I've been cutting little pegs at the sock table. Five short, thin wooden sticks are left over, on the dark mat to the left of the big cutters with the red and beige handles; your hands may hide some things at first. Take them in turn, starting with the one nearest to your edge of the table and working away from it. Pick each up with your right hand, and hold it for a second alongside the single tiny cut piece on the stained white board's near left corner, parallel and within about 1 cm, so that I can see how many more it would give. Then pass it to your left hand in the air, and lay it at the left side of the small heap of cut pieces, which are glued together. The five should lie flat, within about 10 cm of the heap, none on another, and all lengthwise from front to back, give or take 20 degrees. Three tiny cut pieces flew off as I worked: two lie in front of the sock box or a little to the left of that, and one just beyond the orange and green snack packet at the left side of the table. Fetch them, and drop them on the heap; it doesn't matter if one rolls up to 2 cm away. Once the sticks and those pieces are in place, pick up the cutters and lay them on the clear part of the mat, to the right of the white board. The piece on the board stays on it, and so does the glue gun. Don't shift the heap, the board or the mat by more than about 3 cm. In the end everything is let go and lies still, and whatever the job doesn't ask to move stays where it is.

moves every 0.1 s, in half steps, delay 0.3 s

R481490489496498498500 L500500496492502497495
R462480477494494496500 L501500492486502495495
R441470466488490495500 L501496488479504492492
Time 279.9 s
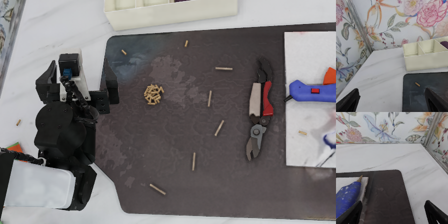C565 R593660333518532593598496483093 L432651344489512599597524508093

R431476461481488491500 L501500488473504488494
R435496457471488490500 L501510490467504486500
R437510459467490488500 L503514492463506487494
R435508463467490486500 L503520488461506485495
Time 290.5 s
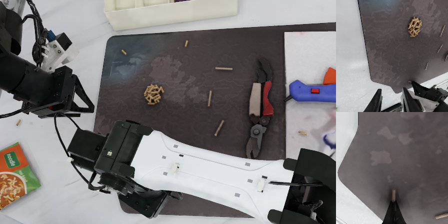C565 R466680286499600500554500584002 L435657320542591496591458494029

R502450502
R519426507
R535414511500498500498
R553420512
R570422519500496500498
R584430530
R593444535502496504498
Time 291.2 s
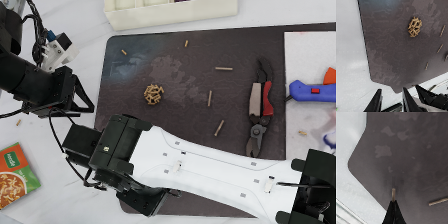C565 R467674286500600500553500585002 L435657320542591496591458494029

R552456530505496510498
R544468531507494512498 L514498501500500494500
R551478532507494512498 L528494500499500490500
R572482531505494508499 L542492499499502486500
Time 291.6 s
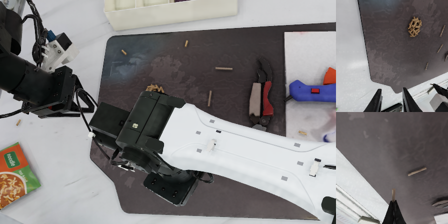C565 R482667289504600498553500585002 L435657320542591496591458494029

R549474532507496510499 L538492499499500486500
R547472537507496512499 L556488500501500480500
R553476534507494512499 L570484501500500474500
R575482533507494508499 L588482501500500468500
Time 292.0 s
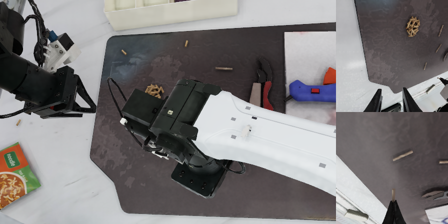C565 R492667291504600498552500586002 L436657320543590495590457494029

R552478528507494508499 L570484503500500474500
R553478532507494510499 L572484503500498472500
R557482532507494510499 L581482504500496468500
R576486530506494506499 L596480503499498464500
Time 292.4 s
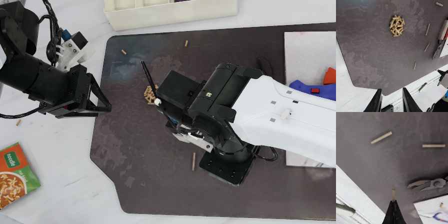C565 R503667295503600498551500586002 L445656319550586494586449493029

R554482528507496508499 L579482504500498470500
R554482530507494508499 L579484508502498468500
R561488532506492506498 L583486508501496466500
R576494530506492504499 L599486505501498462500
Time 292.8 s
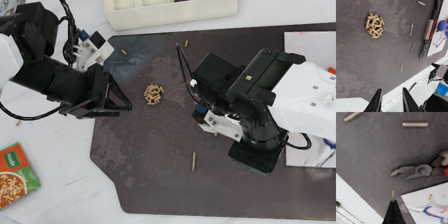C565 R513667299502600498550501586002 L455655318560580493580440494029

R558490526506494506499 L579484506502498468500
R550500524506492506499 L581484510503498466500
R546512525506492506498 L587488512503498464500
R554524524506492504498 L597490509501498460500
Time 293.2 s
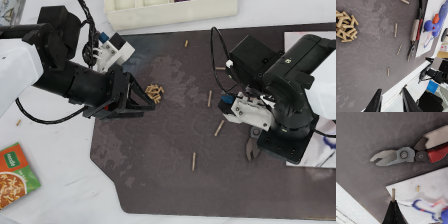C565 R526667303501600498550501587002 L468656317569572492571430495029

R540526523506496504498 L599490509501500460500
R520520521508496505499 L587486516503498462500
R503512518508496505498 L578486518503498466500
R501512514508496505498 L567486515504500468500
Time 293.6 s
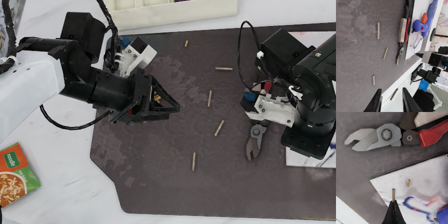C565 R532672304501600498548501588002 L477657316577564492564423498029

R501506512506498504498 L549484514504502476500
R503504510 L541486511502502478500
R501500510 L539490509503502480500
R503502508 L538496503501504480500
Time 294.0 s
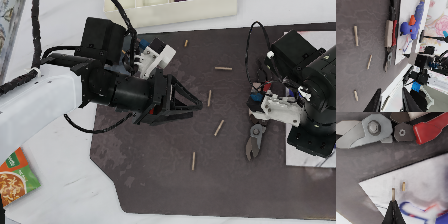C565 R534675306500600500546500589002 L487657317584554494554416498029

R504504506 L538496501501506482500
R506504506 L536494505501506482500
R508506505 L528496504501506486500
R508508505 L522498500499506488500
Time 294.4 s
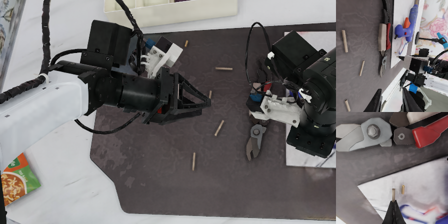C565 R533675307499600501546499589002 L491657318587550496550413498029

R508510505 L516496499499506490500
R508512505 L516498497499506490500
R510512503 L516498497499506490500
R510512503 L516498497499506490500
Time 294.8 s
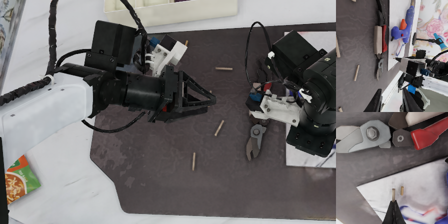C565 R533675307498600502545499589002 L492657319588548496548412498029

R510510503 L512498497499506492500
R508508503 L508498499500504496500
R508508503 L504498500
R508508503
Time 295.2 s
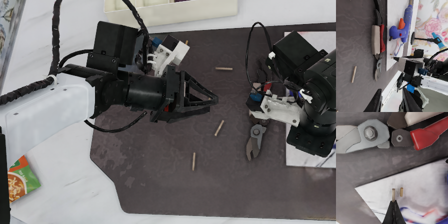C565 R533676307498600502545499589002 L494657318589546495545411498029

R508508501
R504504500
hold
hold
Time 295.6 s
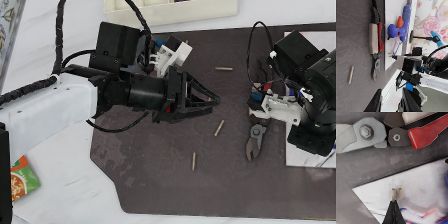C565 R534677308499600502546499589002 L494657318589544493544410498029

hold
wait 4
R500482500498502502498
R500464500498504504498
R494450498493514513498
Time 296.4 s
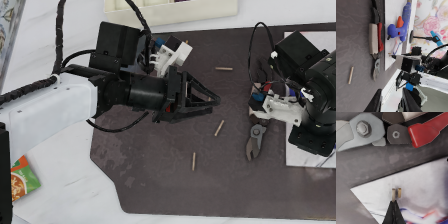C565 R534677308499600501546499589002 L494656318590544493544410497029

R486438501490524523498
R474434498486532533498
R465432493483538537498
R453436487481540542498
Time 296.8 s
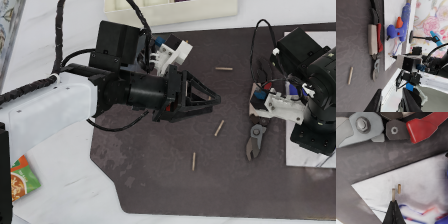C565 R535675307498600499548502588002 L494656318590544493544410497029

R443440486481542542498
R437446485481544544498
R433450487481544544498
R431454491483544545498
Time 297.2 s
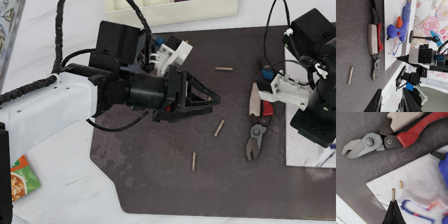C565 R531670307482598492562518576002 L494656318590544493544410497029

R431462491483544545498
R431466489481544546498
R427464491481544546498
R426460498483544547498
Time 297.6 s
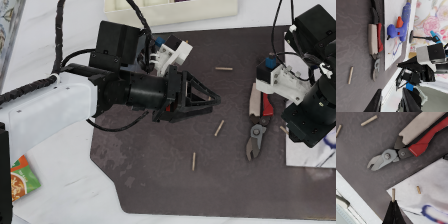C565 R525667305467594488571533562002 L494656318590544493544410497029

R424458500483544547498
R420454504486542549498
R418450508486542549499
R421444516486542551499
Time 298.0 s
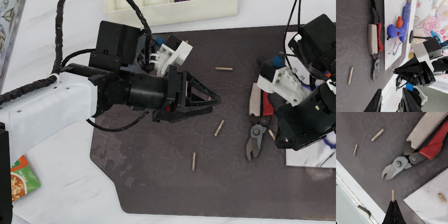C565 R517668303449585489577552538002 L494656318590544493544410497029

R421440522488542551499
R424436530488540551499
R424430534490540551499
R429428537493532547499
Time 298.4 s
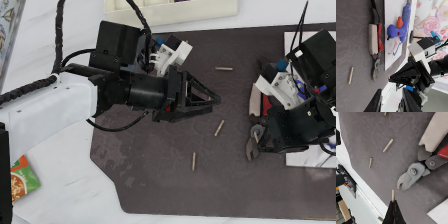C565 R510668302436576493574564518002 L494656318589544493544410497029

R435428537499522538499
R442430534502514532499
R452440530502508526499
R456444527504504522499
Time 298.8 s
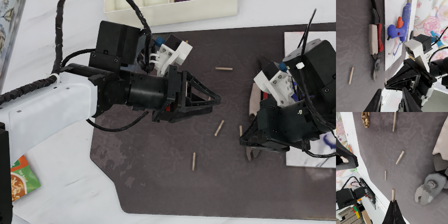C565 R502665306424565503564576498002 L494656318589544493544410497029

R458448527505500518499
R458448523507498518499
R459450521509498515499
R461452521509496515498
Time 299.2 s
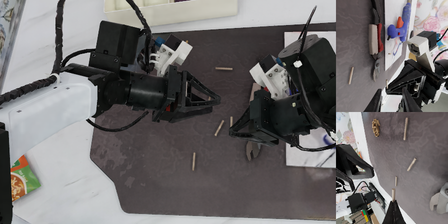C565 R499663309421561506561579493002 L494656318589544493544410497029

R465456519509496513499
R471458516509498513499
R475460512507498512499
R477462510507496512499
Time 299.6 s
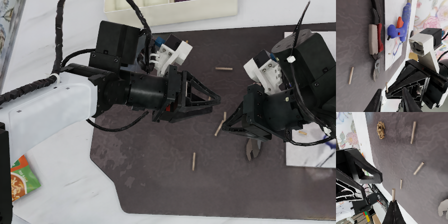C565 R496661311420560506560580493002 L494656318589544493544410497029

R477462510509496511499
R479462510507496512499
R481468507507496512499
R486476505505498510499
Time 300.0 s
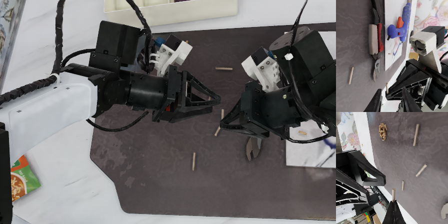C565 R496660311420560506559580493002 L494656318589544494544410497029

R490484503504498506499
R494490500
R498492502
R500496502
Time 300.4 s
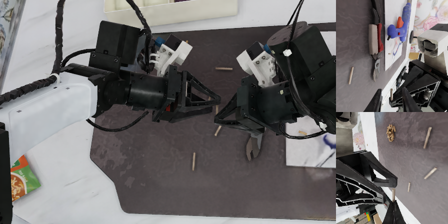C565 R493657312418556507556583495002 L494656318589544493544410497029

hold
hold
hold
L500500500500500500471
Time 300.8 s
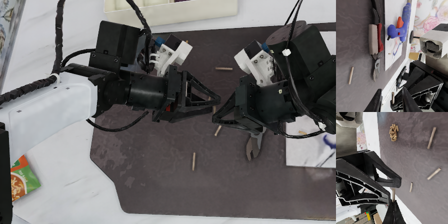C565 R493656312417556507555583496002 L494656318589544493544410497029

L500500500500500500471
L500500500500500500490
hold
hold
hold
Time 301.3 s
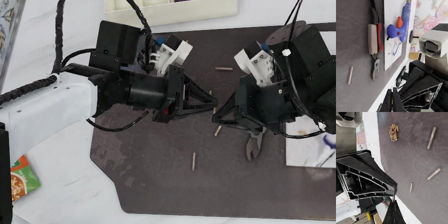C565 R493656312417556507556583496002 L494656318590544493544410497003

R502498502500502500514
R502498500500500500514
R502498500500500500511
hold
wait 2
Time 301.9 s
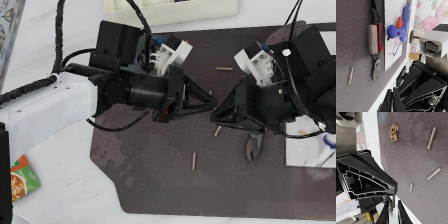C565 R493656312417556507556583496015 L494656318589545494544410497003

R512490499
R526482496
R529478492 L482502505500500504499
R529482486 L467502511501500508499
R514502477498498494500 L447504520502500522499
R502518468493498488500 L434508523503500536499
R496530468493500481500 L423512520502500548499
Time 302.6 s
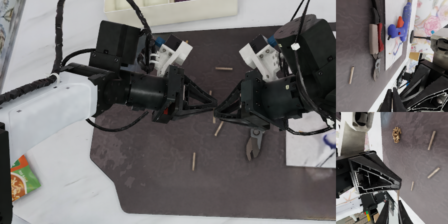C565 R495652313416554508554584497015 L494656318589545493545411497003

R492534469492500473500 L415520510498502554499
R490532475494502468500 L408526507496500560499
R489526483495504466500 L404530505495500563499
R491534485495504464500 L402528503495500563499
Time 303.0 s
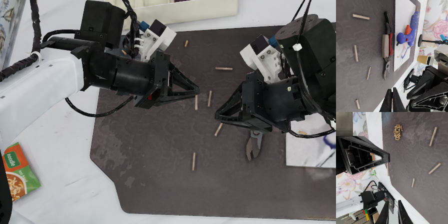C565 R495652310418557507557582497015 L485655325581558497558419493003

R495546482493506460500 L400526507495500563499
R497556482491506457500 L398526508495500565499
R497560482489506457500 L398526510495498565499
R499556482491506457500 L400534509497498564499
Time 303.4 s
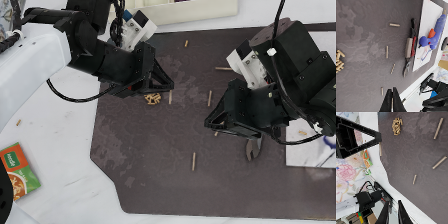C565 R491650307424565507565576499015 L473657329562578499578438492003

R501556482491508457500 L400542509497498564499
R501554482491508455500 L408556509497498564499
R501556482489510455500 L416562508499496564499
R505556482489510455505 L436570507500496556499
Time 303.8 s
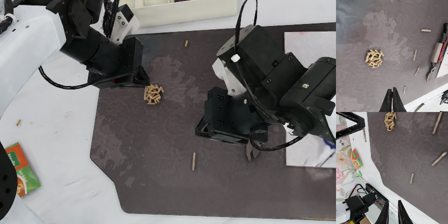C565 R487653305435576506576565499015 L461660333538593501592462491003

R508558479489510455505 L452576506501496546499
R510560479491508455500 L466578499500496532499
R510560479491508455500 L471572494499494520499
R512560479490508453500 L478548496501492514499
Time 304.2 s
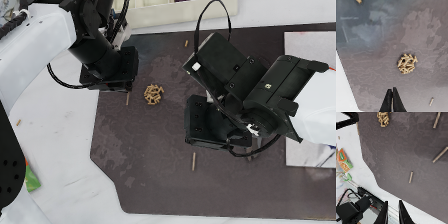C565 R483655303448585506585552497019 L451670336510600501599490490003

R515560481492508452500 L486530499501492508499
R519560481492508452500 L488518499501494508499
R523562480492508452500 L487514493496494506499
R525564482492508450500 L487514489496494506514
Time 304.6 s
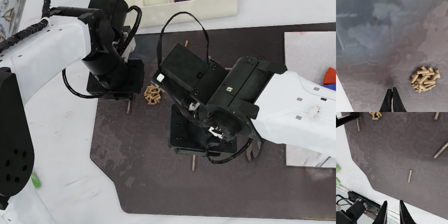C565 R479658301459591504591541497019 L449677336504600501599496490003

R527564484492508450500 L487512487494494506511
R533564484492508452500 L487512487494494506507
R539562483492508452500 L489512485494494506500
R541556485493508456500 L491488487496496504500
